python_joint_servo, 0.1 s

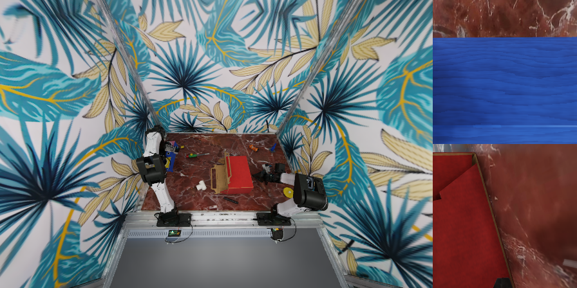R joints -14 89 29 -10 -53 23, 274 -236 39, 39 72 -58, -27 -51 -82, 0. L joints 15 117 109 -77 -5 105, 395 426 142, 4 12 -99, -100 -1 -5, 87. Camera -105 62 890, 63 -2 -78, -1 -100 2
right.servo_j([-0.250, 1.557, 0.503, -0.167, -0.916, 0.408])
right.gripper.move(0.000)
left.servo_j([0.270, 2.047, 1.906, -1.344, -0.088, 1.830])
left.gripper.move(0.087)

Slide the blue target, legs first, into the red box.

left.servo_j([0.236, 1.950, 1.934, -1.382, 0.042, 1.736])
left.gripper.move(0.046)
